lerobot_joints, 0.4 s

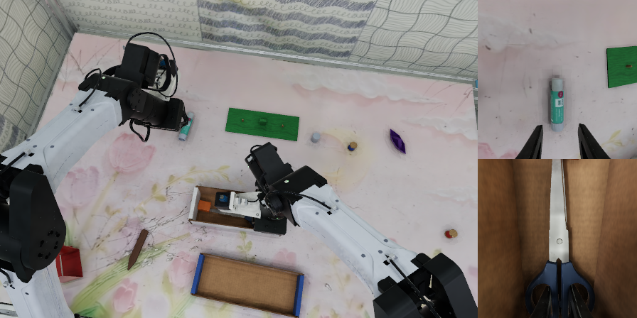R joints 39 120 84 -47 -9 -53, 307 -22 17, -1 20 -98, 100 3 -1, 18. L joints -7 123 97 -42 12 -6, 490 203 66, 30 -28 -91, -11 -96 26, 37. Camera 150 12 767, 35 4 -94, 15 -99 1
{"right_j1.pos": 38.6, "right_j2.pos": 120.2, "right_j3.pos": 83.8, "right_j4.pos": -46.8, "right_j5.pos": -8.8, "right_j6.pos": -52.6, "right_grip.pos": 20, "left_j1.pos": -7.1, "left_j2.pos": 122.7, "left_j3.pos": 96.9, "left_j4.pos": -42.4, "left_j5.pos": 11.9, "left_j6.pos": -6.1, "left_grip.pos": 43}

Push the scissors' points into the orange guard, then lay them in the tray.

{"right_j1.pos": 38.4, "right_j2.pos": 118.6, "right_j3.pos": 85.0, "right_j4.pos": -49.4, "right_j5.pos": -8.5, "right_j6.pos": -52.8, "right_grip.pos": 38, "left_j1.pos": -7.1, "left_j2.pos": 122.7, "left_j3.pos": 96.9, "left_j4.pos": -42.4, "left_j5.pos": 11.9, "left_j6.pos": -6.1, "left_grip.pos": 44}
